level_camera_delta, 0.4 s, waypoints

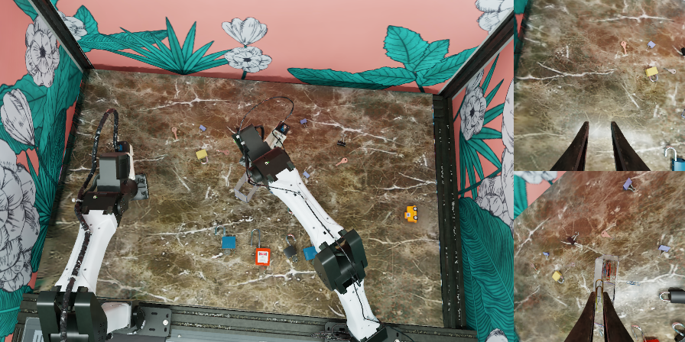R 13 1096 377, -4 92 40, 84 25 -49, 9. L -318 1099 318, 1 88 48, 100 -5 7, 29. Camera 1226, 0 95 30, 100 0 0

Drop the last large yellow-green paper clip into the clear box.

R500500500500500500523 L500500500500500500501
